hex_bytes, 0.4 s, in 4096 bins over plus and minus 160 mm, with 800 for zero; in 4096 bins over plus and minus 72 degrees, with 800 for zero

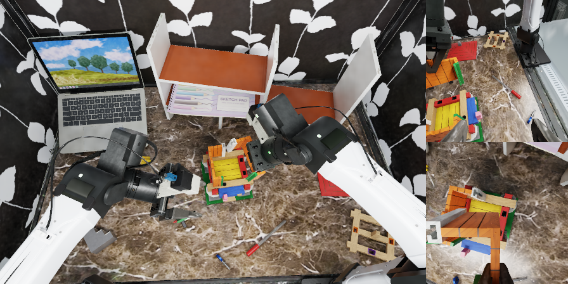R 110 591 294, -26 90 35, 92 13 36, 7. L -29 547 168, 89 45 -8, -12 6 -99, 65. Camera 818, 0 87 49, 100 -1 0

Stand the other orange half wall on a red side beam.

8DB73AA00798798850FFF80080080080080080052D
